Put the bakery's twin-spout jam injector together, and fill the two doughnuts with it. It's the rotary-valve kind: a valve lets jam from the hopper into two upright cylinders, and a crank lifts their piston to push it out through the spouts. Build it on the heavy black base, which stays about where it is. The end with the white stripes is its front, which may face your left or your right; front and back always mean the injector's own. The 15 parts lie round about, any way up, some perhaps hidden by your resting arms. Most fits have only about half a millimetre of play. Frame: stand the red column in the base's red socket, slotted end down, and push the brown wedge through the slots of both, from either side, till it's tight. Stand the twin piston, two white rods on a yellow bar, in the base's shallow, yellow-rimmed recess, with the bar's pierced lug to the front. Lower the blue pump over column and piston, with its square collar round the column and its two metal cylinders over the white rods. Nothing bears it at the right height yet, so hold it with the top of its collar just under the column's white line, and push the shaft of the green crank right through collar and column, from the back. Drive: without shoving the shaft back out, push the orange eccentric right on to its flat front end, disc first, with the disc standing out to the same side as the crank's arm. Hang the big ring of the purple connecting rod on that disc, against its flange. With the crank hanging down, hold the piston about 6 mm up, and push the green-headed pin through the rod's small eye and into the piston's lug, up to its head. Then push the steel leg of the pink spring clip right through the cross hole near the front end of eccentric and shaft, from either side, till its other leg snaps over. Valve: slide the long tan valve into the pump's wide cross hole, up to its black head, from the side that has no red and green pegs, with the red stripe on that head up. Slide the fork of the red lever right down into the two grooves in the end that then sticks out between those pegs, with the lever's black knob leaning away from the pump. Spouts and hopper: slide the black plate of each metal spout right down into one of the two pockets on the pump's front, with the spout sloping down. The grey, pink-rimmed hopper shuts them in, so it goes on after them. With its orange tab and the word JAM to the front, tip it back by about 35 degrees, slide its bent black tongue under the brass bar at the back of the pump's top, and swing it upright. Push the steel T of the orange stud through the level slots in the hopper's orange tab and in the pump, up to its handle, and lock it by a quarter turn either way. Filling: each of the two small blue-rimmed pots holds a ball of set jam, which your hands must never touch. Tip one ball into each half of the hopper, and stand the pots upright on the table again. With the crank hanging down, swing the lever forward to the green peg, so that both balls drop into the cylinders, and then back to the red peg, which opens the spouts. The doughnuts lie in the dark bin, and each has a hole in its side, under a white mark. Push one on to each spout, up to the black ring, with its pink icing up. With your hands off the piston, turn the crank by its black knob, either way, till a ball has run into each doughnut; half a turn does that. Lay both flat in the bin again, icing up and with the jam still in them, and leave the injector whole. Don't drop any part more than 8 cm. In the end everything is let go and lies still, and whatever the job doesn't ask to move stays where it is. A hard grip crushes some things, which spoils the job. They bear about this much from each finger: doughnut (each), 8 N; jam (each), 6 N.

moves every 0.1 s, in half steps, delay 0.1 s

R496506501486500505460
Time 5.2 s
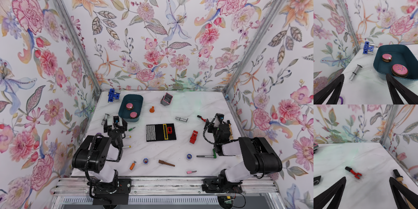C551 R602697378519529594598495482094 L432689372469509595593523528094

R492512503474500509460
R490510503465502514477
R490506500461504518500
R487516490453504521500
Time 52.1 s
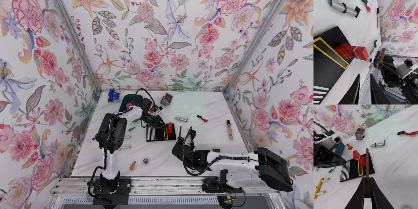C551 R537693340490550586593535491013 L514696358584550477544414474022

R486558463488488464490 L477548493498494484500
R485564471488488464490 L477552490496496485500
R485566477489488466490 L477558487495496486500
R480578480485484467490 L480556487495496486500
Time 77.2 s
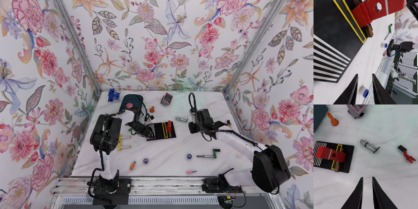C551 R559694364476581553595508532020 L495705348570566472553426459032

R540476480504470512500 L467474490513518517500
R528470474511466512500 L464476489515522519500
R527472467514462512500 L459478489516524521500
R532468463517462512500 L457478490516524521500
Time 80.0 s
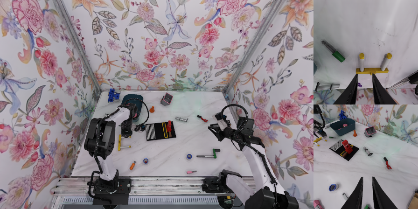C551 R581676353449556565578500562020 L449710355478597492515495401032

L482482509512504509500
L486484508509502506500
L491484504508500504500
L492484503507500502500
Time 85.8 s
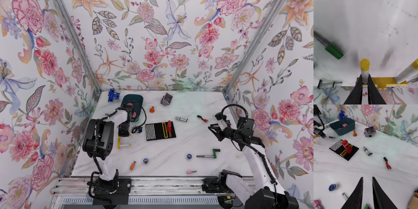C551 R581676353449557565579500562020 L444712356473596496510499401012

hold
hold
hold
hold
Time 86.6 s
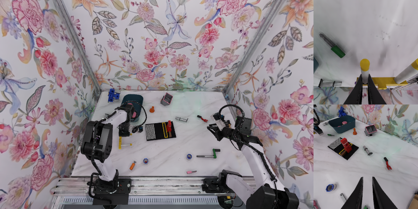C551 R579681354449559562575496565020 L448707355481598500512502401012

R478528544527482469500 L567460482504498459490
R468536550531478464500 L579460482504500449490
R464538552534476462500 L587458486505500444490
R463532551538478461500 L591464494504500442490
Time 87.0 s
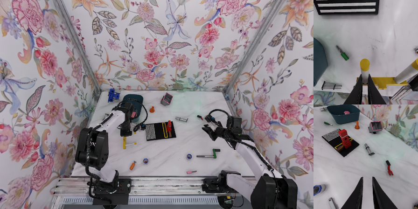C551 R573689359450562561565481573020 L457701352502600503513503401012

R460526550541478461500 L596470500504500442490
R457524546542478463500 L598476510504500439490
R456522544543478464500 L601474521507500440490
R454520538545480466500 L604476534508500438490
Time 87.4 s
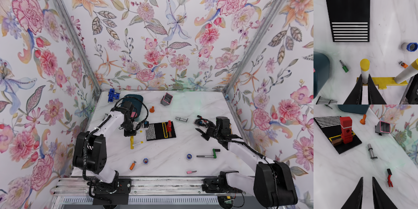C551 R566697362452562562549460577020 L469698352527596503514499401012

R450516533545480466500 L604480541510500437490
R446512528546480468500 L604486551509500436490
R445508524547480469500 L602496558509500436490
R465496524539488478500 L577504545504500452490
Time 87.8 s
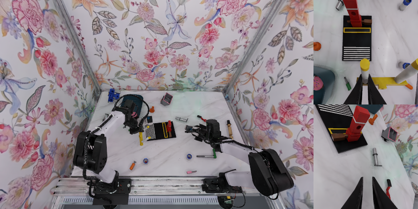C551 R557704363453560565530442575020 L483694357552585507515499401012

R465494517540490480500 L576506547506500452490
R463492514541488481500 L578504553507500450490
R462496506533488485500 L568506546507502457490
R463496501534488482500 L570512552508502454490
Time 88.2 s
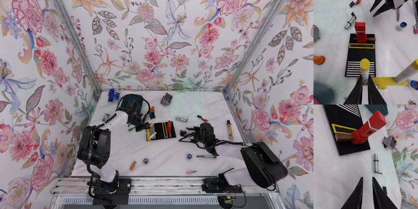C551 R551708362454556568517430569020 L492696364567573509516497401012

R460490500539488482500 L575512556511502452490
R462490499535490486500 L566510550510502457490
R461494492536490485500 L569514551510504454490
R459488486542488483500 L572512555512504450490
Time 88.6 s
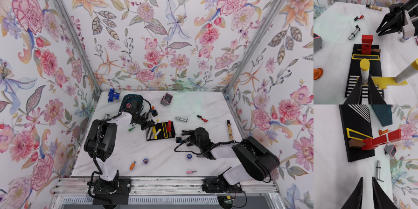C551 R545711360453552571505421561020 L501699370579561511516496401012

R455486477545486483500 L576516553516506448490
R459484476543488484500 L572518545514506449490
R474472492538494491500 L553504533515506461490
R486464508529500498500 L545496526518506464490
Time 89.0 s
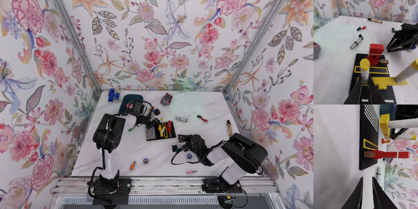C551 R539714353450547573490413549020 L511705376589544511516494401012

R495464516522504503500 L539494521519506465490
R497474512515504503500 L535506513516506468490
R496480508510502503500 L525516506512506476490
R496486505507502502500 L515514503509504483490
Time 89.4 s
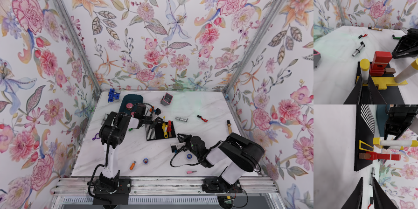C551 R539711355451541577491410542020 L515706379594533512514495401012

R497492502 L508510501513504487490
R497492502 L504514499510504490490
L505522496510504493490
L504528495508504494490
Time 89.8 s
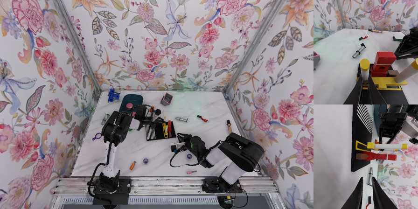C551 R538709355451539578492409540020 L516707380595529513514497401012

L502524493506504495490
L502518493506504495490
L501512494506504495490
L501512494506504495490
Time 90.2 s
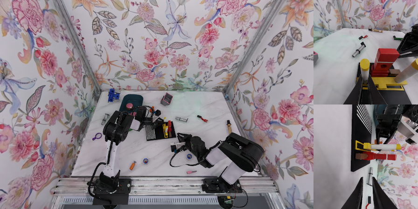C551 R538709355451539578492409540020 L517708380595529513514497401012

L501512492506504495490
L501512492506504495490
L501510494505504496490
L502502499505502496490
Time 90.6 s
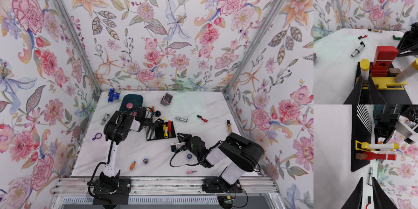C551 R538709355451539578492409540020 L517710379595528512513497401012

L501494502506502498490
L500494503
hold
hold
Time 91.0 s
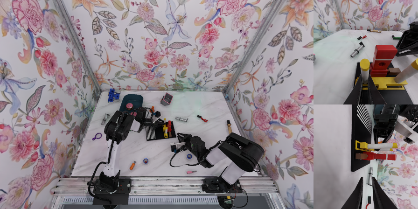C551 R538709355451539578492409540020 L517710379596527511512499401012

hold
L496504505
L493508508501498502490
L493510508
L495512506
L496514505
L498510507
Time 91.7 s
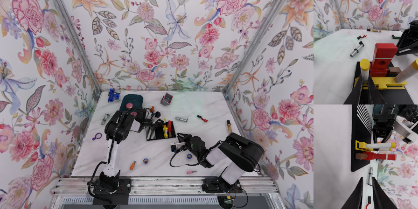C551 R538709355451539578492409540020 L517711379596527511512498401012

L498506507
L498502507
L498500507
L498500507
L498502507
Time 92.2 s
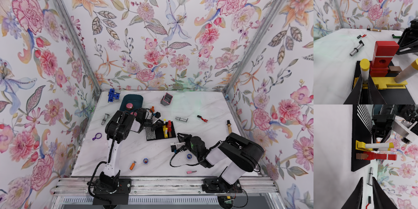C551 R538709355451539578491409540020 L517712379596527511512499401012

L498502507
L498500507
L498496507
L499498506
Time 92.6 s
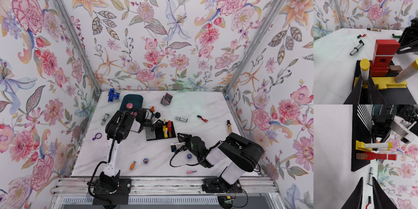C551 R538709355451539578491409540020 L516712379596527511512499401012

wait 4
L502500499
L506498498
L504498499
L504498499
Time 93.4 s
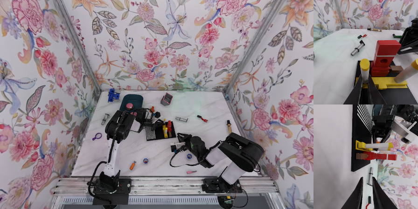C551 R538709355451539578491409540020 L516712380596527512512500401012

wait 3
L503496498
L504496495500502497490
L504496495
L504498495
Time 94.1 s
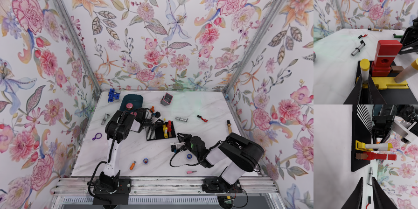C551 R538709355451539578491409540020 L516712380596527513513501401012

L502500493
L502500493
L501502492
L501502492
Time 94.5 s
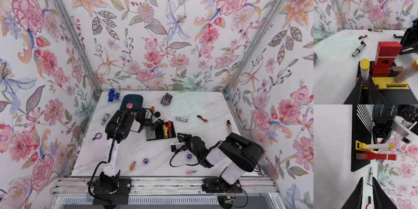C551 R538709355451539578491409540020 L517711380596526513513501401012

L501502492
L500502493
L501504494
L499504496
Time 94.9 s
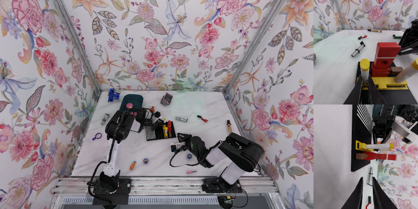C551 R538709355451539578491409540020 L517711380596526512512501401012

L499504496
L499504498
hold
hold
